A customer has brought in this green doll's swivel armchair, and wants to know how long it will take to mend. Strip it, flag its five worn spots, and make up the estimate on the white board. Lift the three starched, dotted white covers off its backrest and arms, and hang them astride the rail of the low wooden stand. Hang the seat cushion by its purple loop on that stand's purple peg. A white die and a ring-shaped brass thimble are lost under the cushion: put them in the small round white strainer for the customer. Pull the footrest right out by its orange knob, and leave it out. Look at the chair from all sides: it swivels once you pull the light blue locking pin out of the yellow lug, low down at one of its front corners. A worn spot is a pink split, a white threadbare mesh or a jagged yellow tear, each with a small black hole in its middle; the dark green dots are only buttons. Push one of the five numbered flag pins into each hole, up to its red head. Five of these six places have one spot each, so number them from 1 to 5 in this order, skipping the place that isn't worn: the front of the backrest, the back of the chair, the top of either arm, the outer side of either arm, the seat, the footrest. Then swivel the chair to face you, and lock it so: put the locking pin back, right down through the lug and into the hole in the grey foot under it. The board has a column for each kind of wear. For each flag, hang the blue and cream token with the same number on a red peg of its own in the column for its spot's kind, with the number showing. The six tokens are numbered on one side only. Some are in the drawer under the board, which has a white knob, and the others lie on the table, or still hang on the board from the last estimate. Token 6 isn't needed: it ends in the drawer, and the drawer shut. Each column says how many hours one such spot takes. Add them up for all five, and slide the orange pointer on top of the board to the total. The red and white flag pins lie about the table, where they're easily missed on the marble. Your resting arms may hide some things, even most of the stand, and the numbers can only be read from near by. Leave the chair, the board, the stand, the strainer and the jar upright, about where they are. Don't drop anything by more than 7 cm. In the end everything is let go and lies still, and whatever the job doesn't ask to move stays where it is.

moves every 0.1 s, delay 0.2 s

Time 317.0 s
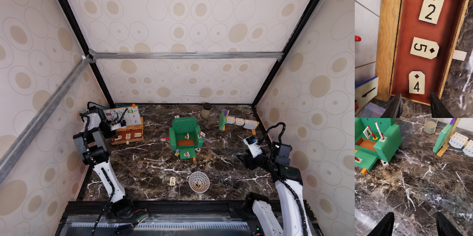C551 R585682336465567566588499547055 L400709383521596520536512407041

L507500488494500495500
L506500489495500496500
L505500491496500497500
L503501494498500498500
L502501497
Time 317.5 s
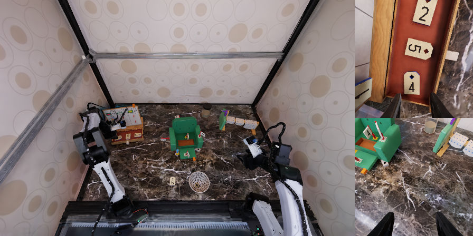C551 R585682336465567566588499547055 L401709381524596517536507407041

hold
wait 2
L499505501
L498509503499499500500
L497512505
L496515507498499500500
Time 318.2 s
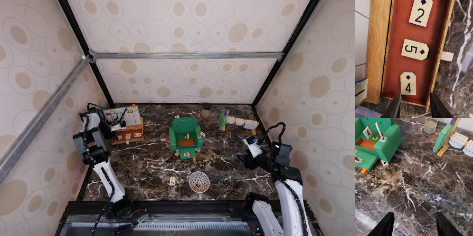C551 R585682336465567566588499547055 L402709380525596516536506407041

L495514509
L494511511
L494509511
L494508512503499502500
L495507511503499502500
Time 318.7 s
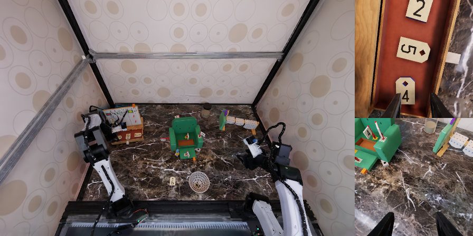C551 R585682336465567566588499547055 L401716380527596512536502407041

L495506510503499502500
L496506509502499502500
L497507508
L497509507
L497509507
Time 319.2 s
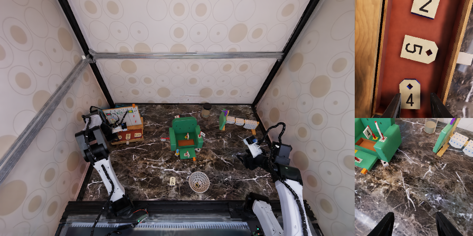C551 R585682336465567566588499547055 L401718382527596513536503407041

L498507506
L498506505
L498506504
L499505503
L500505502
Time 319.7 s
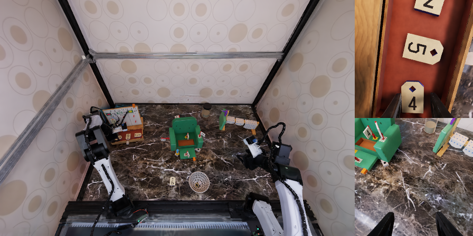C551 R585682336465567566588499547055 L400719383526596514536504407041

L499504502
L500504502
L500503501
L500502500
L499502500
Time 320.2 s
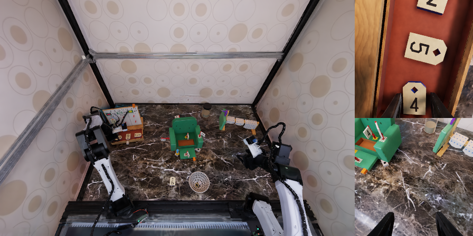C551 R585682336465567566588499547055 L400720383526596515537504407041

L499503500
L499502500
L499502500
L499502500
L499502500
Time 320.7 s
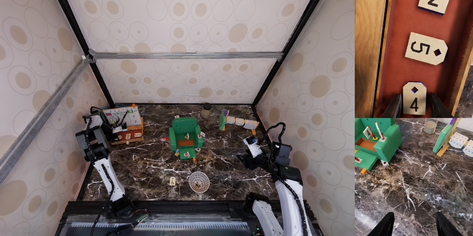C551 R585682336465567566588499547055 L400720383526596515537504407041

L499502500
L499502500
L499502499
L499502499
L499501499500500500460
L499499499500500500460
L499499499500500500472
L500499500500501500472
L500499500500501500472
hold
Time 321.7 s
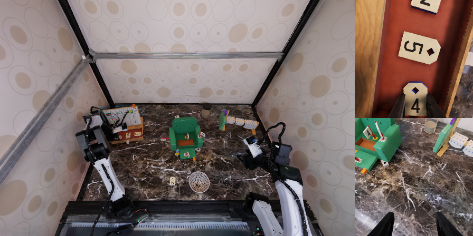C551 R585682336465567566588499547055 L400720383526595515537504407029

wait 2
L501494497499501500490
L503488494497501499490
L501474491499498501490
L498460489502495503490
L503444492510485508490
L509428494518475513490
L517419500528468515490
L522419509534464514490
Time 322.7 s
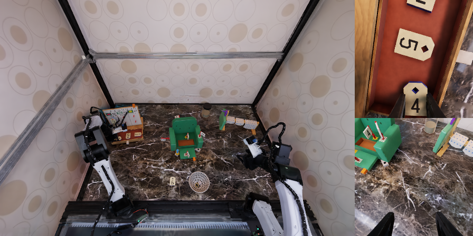C551 R585682336465567566588499547055 L401715378519597517546507411029

L522432520539464508490
L518442527541464503490
L513452532542467498490
L512454534543469495490
L511452535544473492490
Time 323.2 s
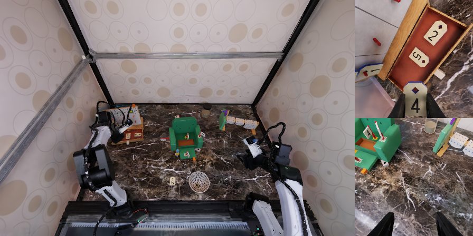C551 R585682336465567566588499547055 L414699376495587549571538441029

L511449534546475490490
L510446533547477488490
L510444531547479486490
L510442529547482483490
L510440527547484482490
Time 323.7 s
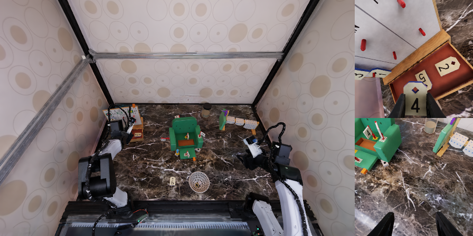C551 R585682336465567566588499547055 L421700382485566574587545478029

L510441525546487480490
L511445523544489479490
L512451521542491478490
L512452518541492477490
L512455516539494477490
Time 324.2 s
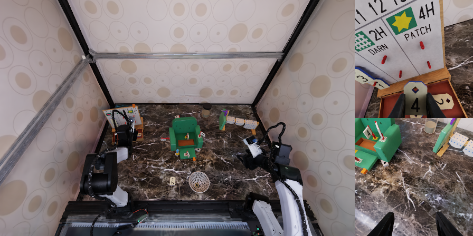C551 R585682336465567566588499547055 L426696389482538591596528507029

L512457513538495478490
L509463515531497482490
L507469517524499486490
L502469516518499492490
L501468516514500496490
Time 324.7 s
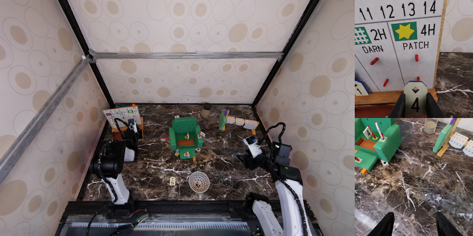C551 R585682336465567566588499547055 L431698393482520596598504517029

L501466512513500498490
L501467509512500499490
L501470507511500499490
L501471506510500499490
L501470506510500499490
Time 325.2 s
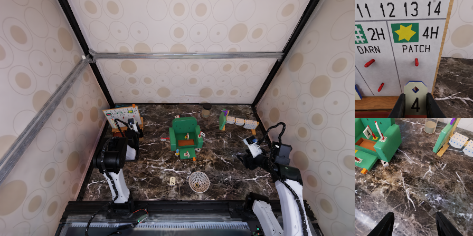C551 R585682336465567566588499547055 L431698396482517597598501518029

L501470506510500499490
L501472505510500499490
L501477503508500499490
L501484501505500499490
L501488500503500499490
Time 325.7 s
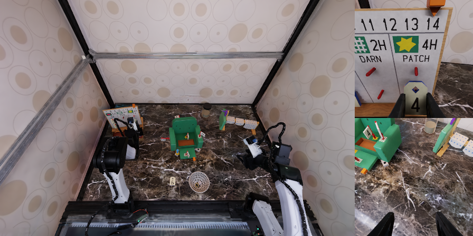C551 R585682336465567566588499547055 L431694398482511598598499518029

L500492500
L500497500
hold
L500503500
L500503500
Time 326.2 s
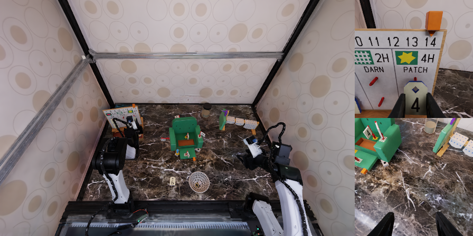C551 R585682336465567566588499547055 L431690398482507598598498518029

L500503500
L500503500
L500503500
L500503500
L500503500
L500503500
L500503500
L500502500
L500502500
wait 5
L501500500
hold
L500500501
L500500502
L499500502
L499501502
L499503502
